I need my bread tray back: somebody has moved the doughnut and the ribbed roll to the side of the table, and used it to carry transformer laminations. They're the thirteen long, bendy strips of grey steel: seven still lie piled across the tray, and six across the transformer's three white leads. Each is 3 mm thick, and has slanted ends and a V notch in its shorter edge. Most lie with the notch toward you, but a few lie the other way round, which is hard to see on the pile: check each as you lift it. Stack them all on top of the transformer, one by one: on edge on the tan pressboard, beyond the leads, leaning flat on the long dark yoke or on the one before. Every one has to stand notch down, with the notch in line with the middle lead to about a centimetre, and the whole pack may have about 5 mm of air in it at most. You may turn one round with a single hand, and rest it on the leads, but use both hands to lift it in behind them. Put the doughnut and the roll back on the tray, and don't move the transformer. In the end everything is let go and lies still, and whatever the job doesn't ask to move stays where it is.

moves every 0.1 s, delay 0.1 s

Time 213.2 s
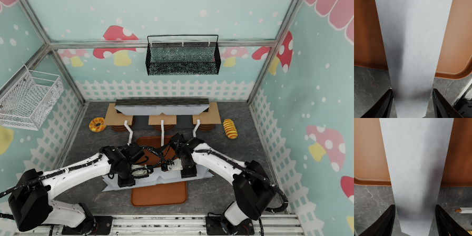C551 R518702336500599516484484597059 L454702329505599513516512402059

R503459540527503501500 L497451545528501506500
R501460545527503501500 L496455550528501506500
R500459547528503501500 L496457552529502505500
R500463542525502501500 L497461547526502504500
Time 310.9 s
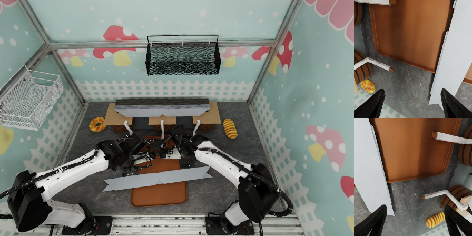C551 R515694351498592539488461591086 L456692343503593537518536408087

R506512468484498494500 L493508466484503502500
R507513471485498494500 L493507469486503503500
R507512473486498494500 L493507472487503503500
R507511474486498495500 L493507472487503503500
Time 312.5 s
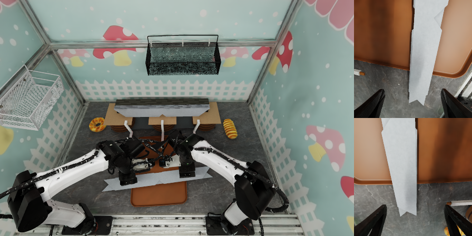C551 R516698337501599516487484598086 L456695331508599515519513403087

R505502492496498497500 L491507488495503505500
R503501495498498498500 L494505491496502504500
R502501498 L497502496498502502500
hold
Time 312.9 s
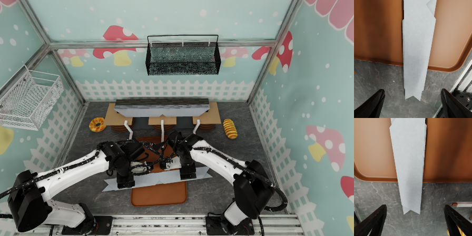C551 R517698335503599512485488598086 L454697328504599510517509402087

hold
hold
hold
R499515501497500500492 L499514501498499499491
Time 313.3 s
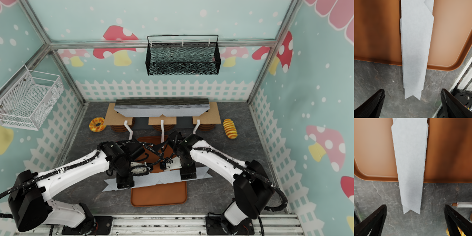C551 R517698335504599512484489598086 L454697328503600509516508402087

R499526501495500500492 L497526501495499499491
R500528500495500500495 L498528501495499499495
R501528499495500500500 L500525504496499498500
R501524500496501500500 L503519506499499496500
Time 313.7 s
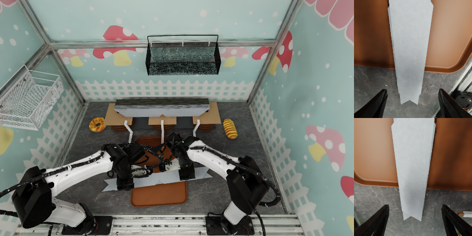C551 R516704334505600507483493598078 L452705326501600502516502401078

R501523501496501500500 L502518506499499496500
R502521500496501500500 L501516505499499496500
R503518500497501501500 L502513505499499497500
R503514499 L503509505499500497500
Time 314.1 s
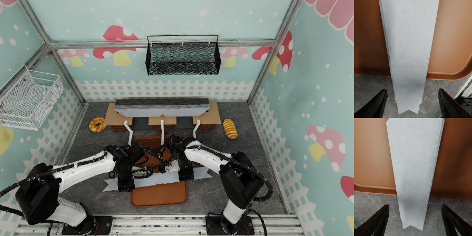C551 R516710335505600504483497598078 L452710326503600499516499401078

R503513499 L503508505
R503513498 L501509504
R503514499 L501510503
R504515498 L501510503
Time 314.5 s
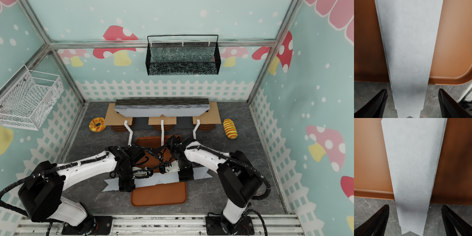C551 R516713335504600503483497598078 L452713326504600498515498401078

R504512498 L501507504
R504509498 L501503504
R504506499 L501501504
R504505498 L500501503
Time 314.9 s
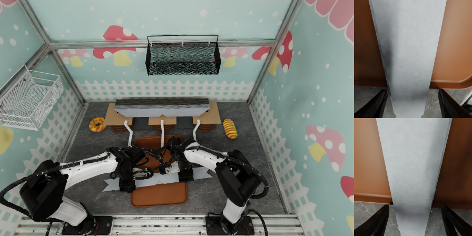C551 R515715335504600503483497598078 L452715326504600498515498401078

R505505498 L500501503
R505505497 L500501503
R504505498 L500500502
R503503498
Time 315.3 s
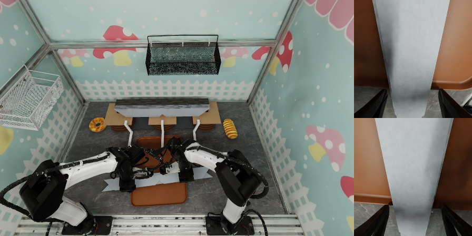C551 R516716334504600503483498599078 L452715327505600499516498401078

hold
hold
hold
hold
L500500500
L500501500
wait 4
R500499500500500500476 L500500500500499500476
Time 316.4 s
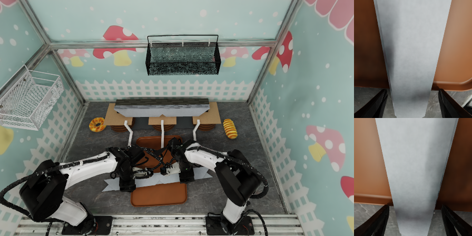C551 R517716334504600502483498599078 L452715327505600499516498401078

R500500500500500499476 L500500500500499500476
R500499500500500500488 L500500500500500500487
R500499500500500500495 L500500500500500500495
R500499500500500499495 L500500500500500500495
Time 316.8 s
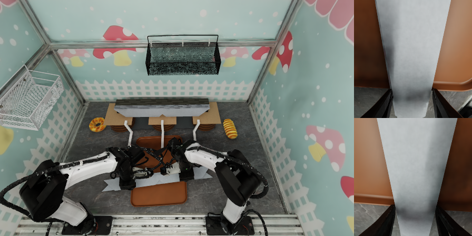C551 R517716334504600502483498599059 L452715327505600499516498401059

R500500500500500499495 L500500500500500500495
R500500500500500499506 L500500500500500500505
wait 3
R500493501 L500493500501500500500
R500486501502500500500 L500486500502500500500
R501472502509500501500 L499472502510500502500
R502461503517501503500 L499458504518500503500
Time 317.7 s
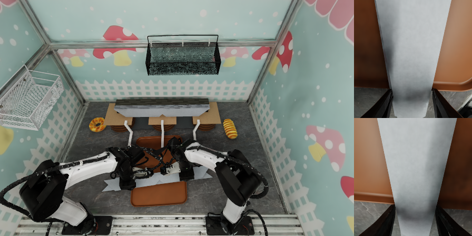C551 R517715334504600502483499599059 L452715327506600499516498401059

R502449511523501504500 L498446513524500504500
R503447518525502504500 L498441523527501505500
R503451530526503503500 L497443536527501505500
R501451539527504503500 L496444545527501506500
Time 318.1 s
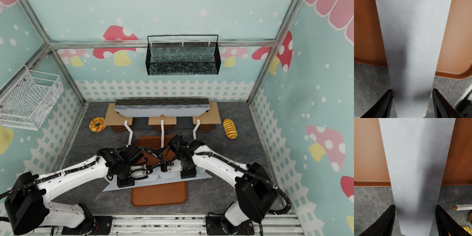C551 R518701336501598521484479597059 L453701330505598518515517403059

R499452546528504503500 L494447553529502506500
R499452551529504504500 L495448557530502506500
R499459552528503504500 L497455559529503504500
R500462553527503503500 L499458559528503503500
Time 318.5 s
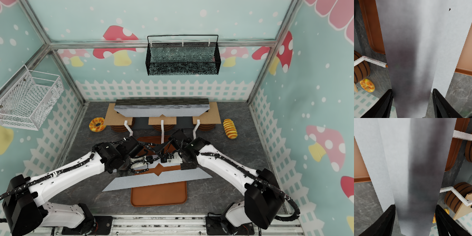C551 R517692347500591542488459590059 L453691342501592539512538408059

R500465550525502503500 L499462557526503503500
R501466550524503502500 L500464558526503504500
R501468551524503502500 L501466559525503504500
R501470552523504501500 L501466560524503504500
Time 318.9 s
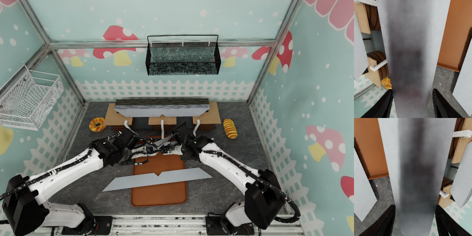C551 R518686359499582557491443582059 L453685355502584554509554416059

R501471554524504501500 L501465560524503504500
R501470555524504501500 L501464561525503503500
R501468554525503501500 L501464560525503503500
R501467555526503501500 L502463561527503503500
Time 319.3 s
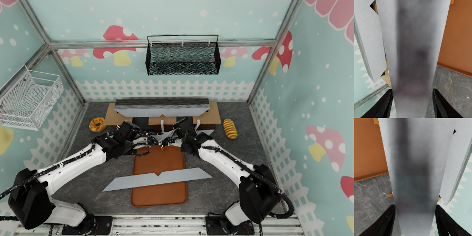C551 R518684371500573568494432573059 L453683369503575566506565425059

R501466556528503501500 L502462561529502503500
R501467550527503500500 L502462555527502503500
R501467545529502501500 L501463549530501503500
R500468541531502501500 L501464544532501503500
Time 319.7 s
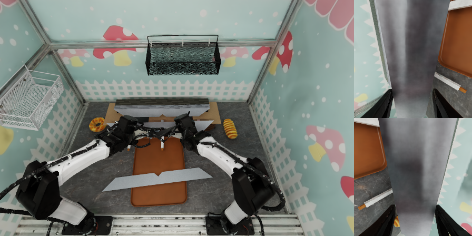C551 R518681385502560580496420560059 L453680384505563578504578437059

R500471535533501501500 L501467537534500502500
R500470531534501501500 L501466532535500503500
R500470536534501501500 L501465536535499503500
R500468543534501501500 L501464543534499503500
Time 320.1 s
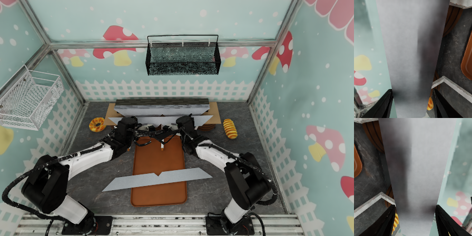C551 R518681394502542591496409542059 L453680393505545589503589455059

R499477546528500501500 L500472547529499503500
R499485544522500501500 L500481545523500502500
R499486542518499501500 L500483543519500502500
R499476531516499501500 L501472533517500502500
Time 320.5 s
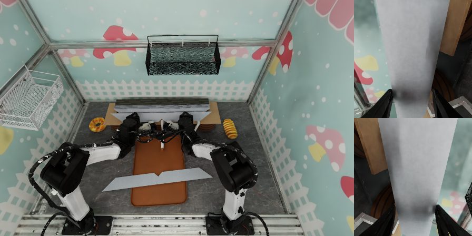C551 R518687407503528596496404528059 L453685404504531595503595469059

R500479523515499501500 L502474525515500502500
R500485516512500501500 L502482518513500502500
R500492515511500501500 L501489517512500502500
R500493514510500500500 L501490516511500502500
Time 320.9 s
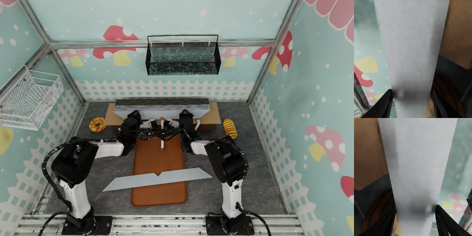C551 R518692413502524597497403524059 L453690411504527596503596473059

R500488513511500501500 L501485515511500502500
R500487512510500500500 L502485513510500501500
R500488510509500500500 L501487512509500501500
R500488508507500500500 L501488510508499501500
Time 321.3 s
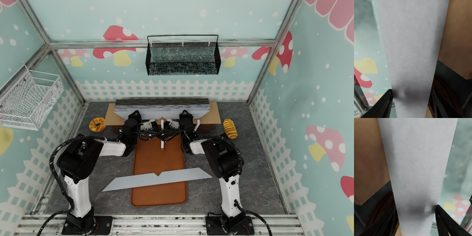C551 R518693415502521598498402521059 L453691412504524597502597476059

R500491508506500500500 L501490510507499501500
R500494508505500499500 L501493511506499501500
R500496509505499499500 L501496512506500501500
R500498508504499499500 L501497510505500500500
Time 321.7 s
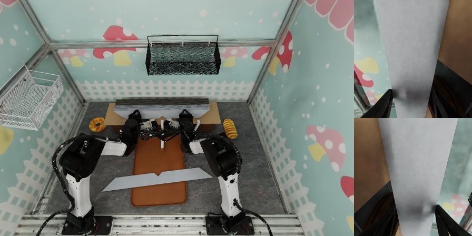C551 R518693416502518598498402518059 L453691414504521598502598479059

R500497506504499499500 L501497508504500500500
R501497504503500499500 L501497506503500500500
R501497503 L501497506
R501497503 L501497506
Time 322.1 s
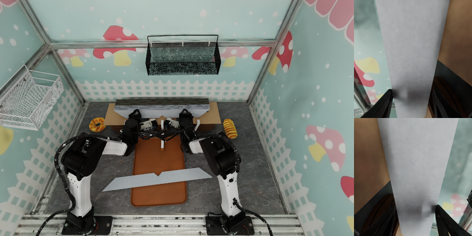C551 R518693417503517599498401517059 L453691415504519598502598480059

R501497503 L501496506
R501497503 L501497504
R501497502 L501497502
R501498501 L501497502
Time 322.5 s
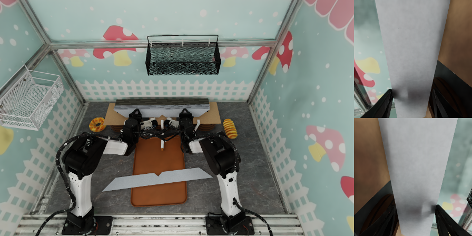C551 R518693418503516599498401516059 L453691416503518598501598482059

R501498501 L500497501
R500498500 L500497501
R500498500 L500497501
R500498500 L500497500
R500498500 L500497500
R500498500 L500497500
R500498500 L500497500
R500498500 L500497500
R499498500 L500497500
L500497500
L500497500
L500498500
L500497500
L500498500
L500498500
L500498500
L500498500
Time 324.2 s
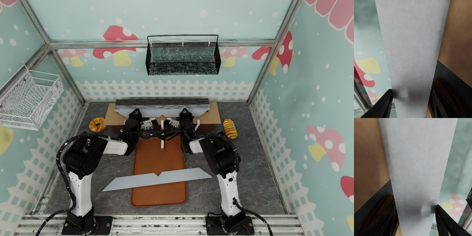C551 R518693418502515599497401515059 L453691416504518598502598482059

R500499500500500500528 L500498500500500501528
R500499500500500500528 L500498500500500501528
R500499500500501504516 L500498500500500499516
R500498500501501507500 L500498500
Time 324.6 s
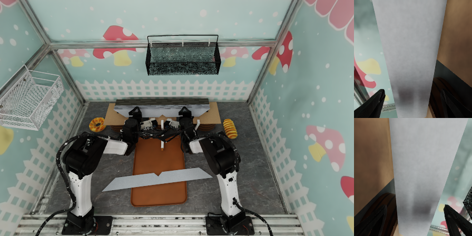C551 R518693418502515599490402516086 L453691416504518598499598482086

R500498500501501507500 L501498500
R500498500501501507500 L500498500
R500497500501501507500 L500497500
R500498500501501505500 L500497500
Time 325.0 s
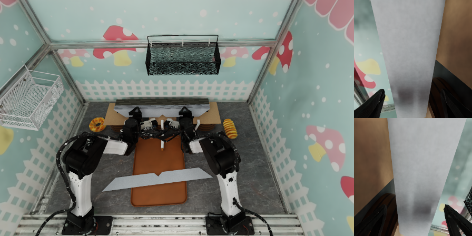C551 R518693418502516599494401516086 L453691416504519598499598481086

R500498496501500503500 L500497496
R501498491 L500497491
R502497482500500501500 L501496482
R503496474498500500500 L500495473499499500500
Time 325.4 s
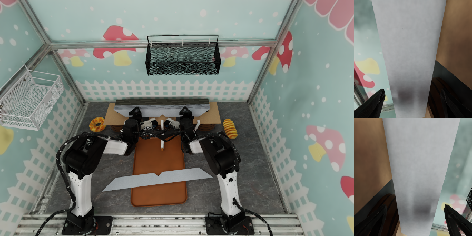C551 R518694417502516599496401516086 L453692416504519598500598481086

R501482466492500500500 L500485464493499499500
R499467461487500501500 L503476460487499499500
R500468457482500501500 L502479455481499499500
R503483453477501499500 L499493450476499500500
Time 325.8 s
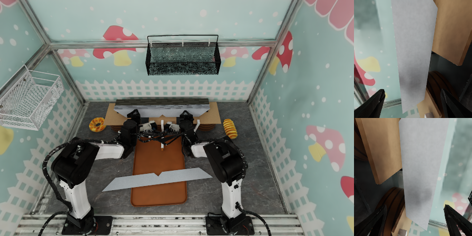C551 R518689408501524597498403524086 L454685407505525597502597475086

R505508463478501496500 L496515461477498502500
R504523462476500494500 L495529458475497504500
R503523461477498494500 L494531455475496504500
R501512462480497496500 L495521455479496503500
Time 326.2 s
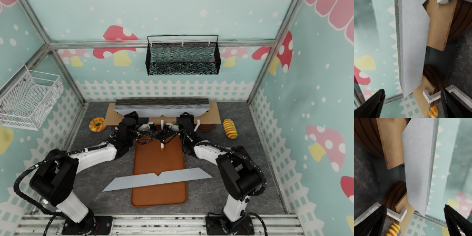C551 R518687397501541591498409541086 L454682395505542590504590458086

R499503460482496498500 L495511453482495502500
R497503459482494498500 L493511451482493501500
R495504460482494498500 L493513452481493502500
R494504459481493498500 L492512451481493502500
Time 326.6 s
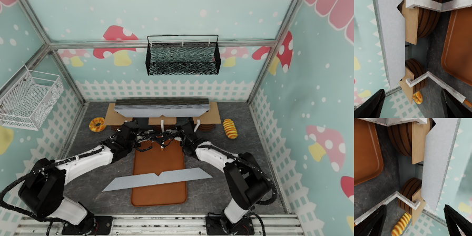C551 R518689387500555583495417555086 L454685382503558582506581442086

R495504458481493497500 L491511450481492501500
R496505458481493497500 L491510451482492502500
R497506455480494497500 L491511449481493502500
R499507453479494497500 L490512447480494502500
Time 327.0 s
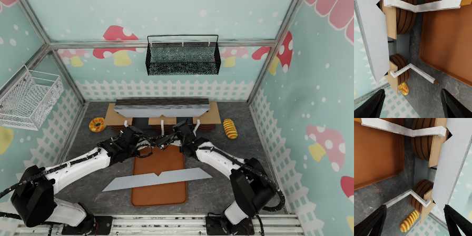C551 R516691376497568573491427568086 L455687369500571571510570430086

R500505457481495497500 L489511452482495502500
R502506453479496496500 L491512451479497501500
R503507450477498496500 L493513449477498500500
R504506457480498496500 L495511458481499500500
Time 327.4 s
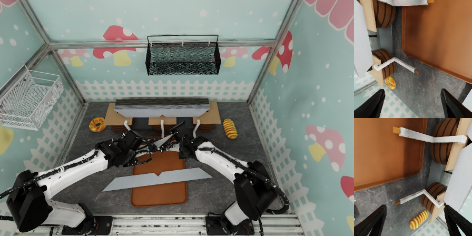C551 R514692366496580561488440579086 L454689357499581558514558420086

R506508453478498496500 L495513454479500500500
R508510449476498495500 L495515451477501500500
R507508457480498496500 L495512460481501500500
R507509456480498496500 L496512460481501500500
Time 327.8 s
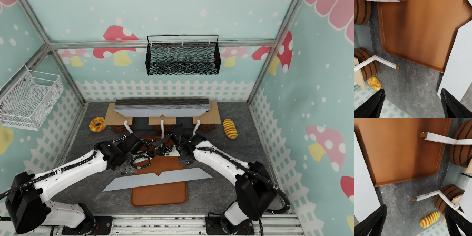C551 R514694356498589546487454588086 L454692346501590543517542411086

R508511458480499495500 L496511462482501500500
R507510458480498495500 L496511462482502501500
R506508466483498496500 L496508470485502501500
R507509468484498496500 L495508473487502502500
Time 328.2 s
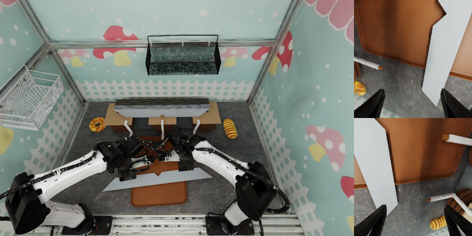C551 R514696347499594534487466593086 L454694338503596529518528406086

R507509470485498495500 L495508475488502502500
R507508470485498495500 L495508476488502502500
R506507472486497496500 L495508477489502502500
R507506474487497496500 L494508478489502503500
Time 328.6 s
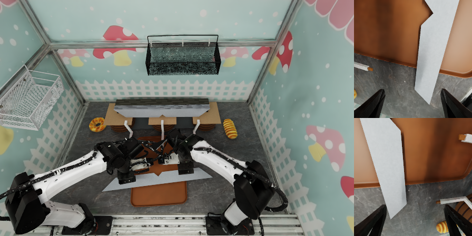C551 R514698343500597526487475596086 L454695334505597522518521404086

R507505474488497496500 L493509479489502503500
R507506474488497496500 L493509479489502504500
R507505475488497496500 L493510479489502504500
R507505478489498496500 L492509482491502504500
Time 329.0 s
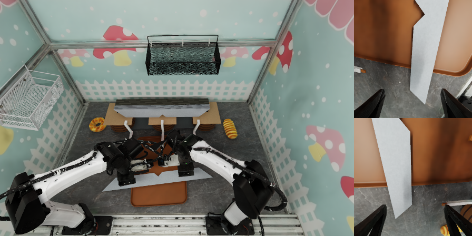C551 R514698340501598521486480597086 L455696332507598517519515403086

R507504480490498496500 L492509484492502505500
R507502482492498496500 L491508486493502505500
R506501483493497497500 L491508486493502506500
R506501484493497497500 L491508486494502506500
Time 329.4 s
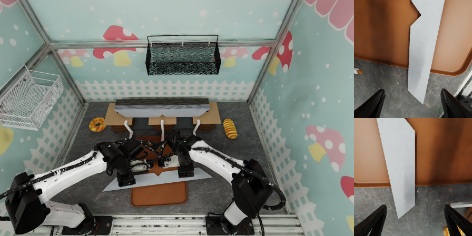C551 R515699338501598518487483598086 L455696331508599515519513403086

R507501484493497497500 L491508487494502506500
R506500486494497497500 L492508489495502505500
R505500489495498497500 L493507491496501504500
R504499493497498498500 L495506494497501503500
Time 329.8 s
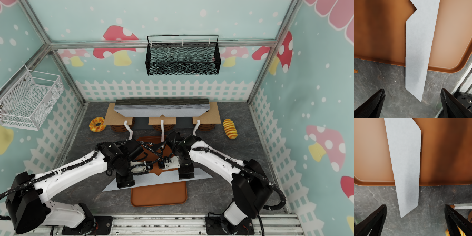C551 R515699336502599514486486598086 L454697329505599512518511402086

R502499497 L497504496
R502500499 L499502498
hold
hold
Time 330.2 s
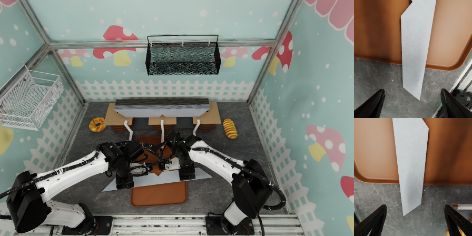C551 R516699334503599512484489598086 L453698327503599510517509402086

hold
hold
R488500500502501501491 L487498508501501499492
R476501498504501501491 L475496516501502499491
R467501497506501501495 L466494522502503499495
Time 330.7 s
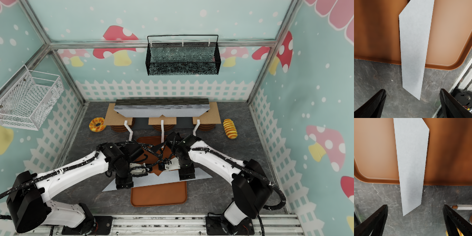C551 R515699334503599512483489598080 L451698328502600509516508402081

R465504498506503500500 L463489525503504499500
R466504501506505500500 L464489523504507499500
R467504503505506501500 L464489522503508499500
R466504503505506501500 L464489522503508499500
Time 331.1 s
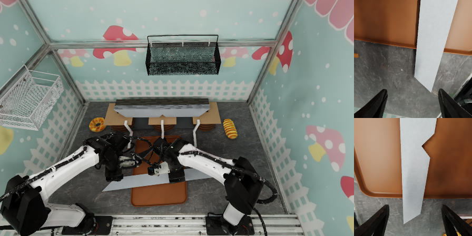C551 R503700331502599514480486597078 L439697335502600509517509402078

R466505502504505500500 L464489523503509499500
R466506501504505500500 L466487524504509499500
R467508500502505500500 L467485527505509498500
R468510500500505500500 L467484529506509498500
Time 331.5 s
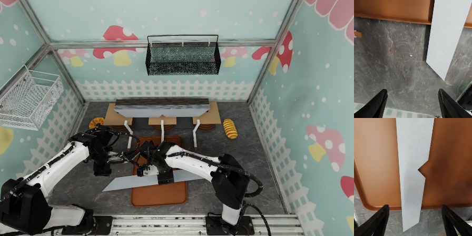C551 R492701330502599516481484597078 L426696340502600508514508401078

R468511500499505499500 L467486530505508499500
R470514498497504499500 L467488530505508499500
R471517496494503498500 L466487531505508499500
R473519494492503497500 L466487531506508499500
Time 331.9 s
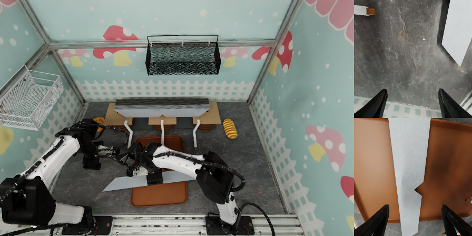C551 R480704331502599515483485597078 L414694347503600509511509401078

R483520495491503497500 L468487530506508499500
R494519495492503498500 L473488527505507499500
R502517495493503498500 L478489524505507499500
R503515497494502498500 L482489521505506499500
